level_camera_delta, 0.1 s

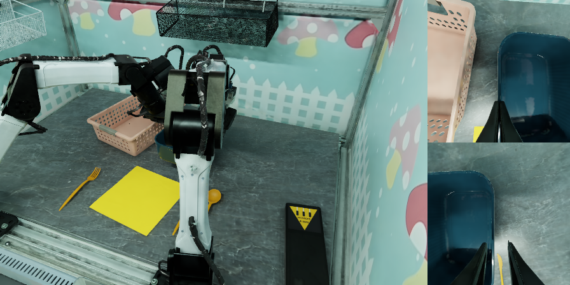R 10 522 769, 6 93 36, 90 10 -42, 32. L -141 539 841, 29 88 38, 90 -12 -42, 4. Camera 656, 0 59 81, 100 0 0

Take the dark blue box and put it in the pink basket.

R527460472502496498501 L497488506502500498496
